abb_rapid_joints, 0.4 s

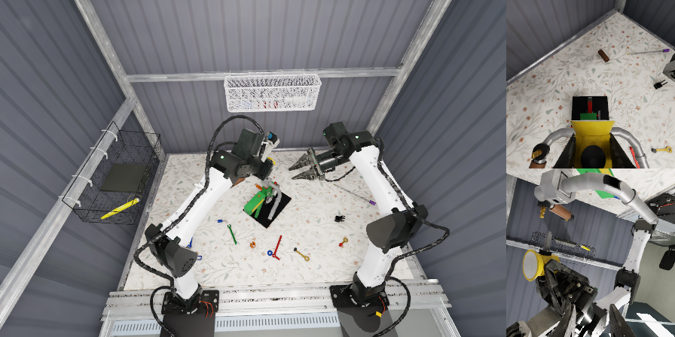R joints 14 107 119 -86 -66 92, 315 -68 341, -11 91 -39, -94 -22 -24, 32. L joints -36 100 112 -55 5 4, 370 15 324, 54 -50 -68, -68 -74 0, 28. Camera -118 74 898, 64 -1 -77, -3 -100 -1
T_ROB_R: MoveAbsJ [14.3,107.4,119.1,-86.1,-65.7,92.1], vmax, fine, tool0;
T_ROB_R: g_MoveTo 31.6;
T_ROB_L: MoveAbsJ [-36.3,100.3,112.3,-55.1,4.8,4.3], vmax, fine, tool0;
T_ROB_L: g_MoveTo 27.5;

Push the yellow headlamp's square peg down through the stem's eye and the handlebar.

T_ROB_R: MoveAbsJ [14.3,107.4,119.2,-86.1,-65.7,92.1], vmax, fine, tool0;
T_ROB_R: g_MoveTo 31.9;
T_ROB_L: MoveAbsJ [-36.5,100.0,107.7,-52.6,3.7,4.0], vmax, fine, tool0;
T_ROB_L: g_MoveTo 0.0;
